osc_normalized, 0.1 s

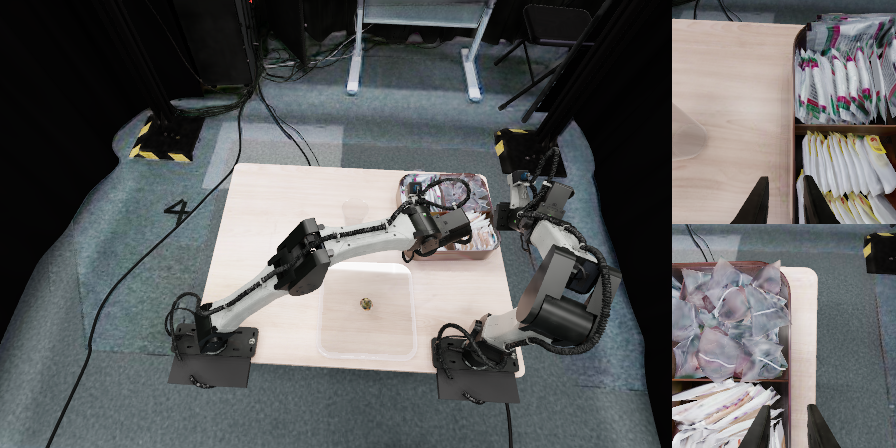R 356 -400 99, 69 8 -72, 7 -100 -4, 24. L 308 -144 101, 71 7 -70, 8 -100 -1, 23. Camera -186 20 909, 51 2 -86, 5 -100 1

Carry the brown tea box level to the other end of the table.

[0.000, 0.000, 0.000, 0.000, 0.000, 0.000, 0.48, 0.016, -0.007, -0.018, -0.003, -0.001, -0.003, 0.53]
